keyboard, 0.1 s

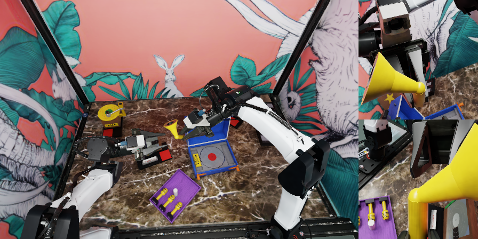R 9 526 357, -83 45 -33, -47 -26 84, 14. L -59 515 332, 98 -11 13, 17 46 -87, 35. Camera 827, -1 78 63, 100 1 0

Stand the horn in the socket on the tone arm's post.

R> x14
